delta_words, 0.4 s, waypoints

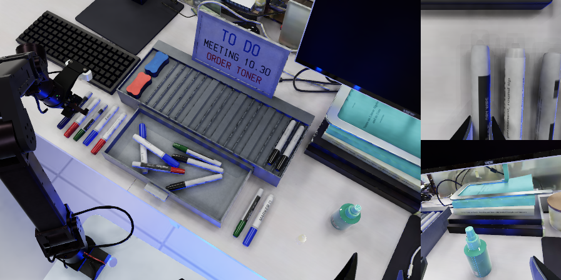R 305 702 79, 30 8 95, 94 17 -31, 88. L -364 845 502, 15 97 21, 85 -2 -52, 14. Camera 867, 0 90 43, 100 0 0

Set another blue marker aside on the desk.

R right 0 tipaway 0 L left 2 down 5 away 3 tipaway 1 tipleft 1 open 15
